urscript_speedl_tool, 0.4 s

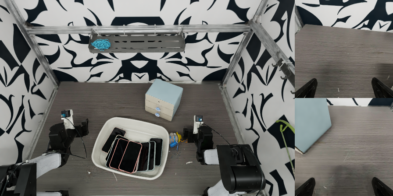R 253 860 468, -2 53 85, 100 0 2, 91. L -355 793 472, 5 39 92, 99 -11 -1, 91. Camera 910, 0 78 62, 100 0 0

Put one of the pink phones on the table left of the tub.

speedl(in_tool([0.000, 0.000, 0.000, 0.00, 0.00, 0.00]), a=5) # right
rq_move(0) # right
speedl(in_tool([0.009, 0.102, -0.068, -0.09, -0.25, 0.08]), a=5) # left
rq_move(0) # left
